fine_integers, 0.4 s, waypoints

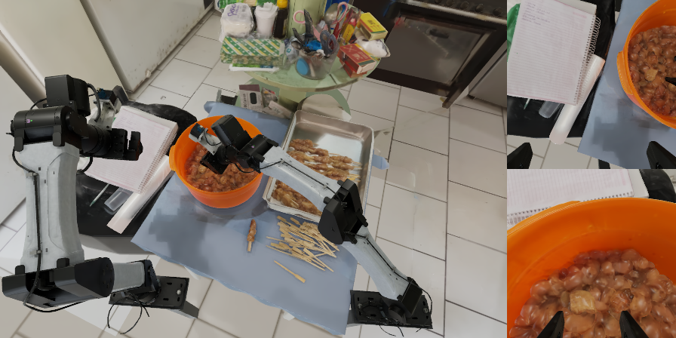R 376 213 141, 32 67 -68, 91 -41 2, 47. L 276 390 307, 48 3 -88, 1 -100 -3, 95. Camera -105 41 853, 53 3 -85, 7 -100 1
37624,21298,14102,-21314,-13900,-9540,4717,27619,39002,30661,-30152,-70,-7757,9460

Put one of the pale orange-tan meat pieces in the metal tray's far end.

37461,23177,9928,-21047,-13857,-9405,4646,27618,39000,30661,-30153,-70,-7757,9460
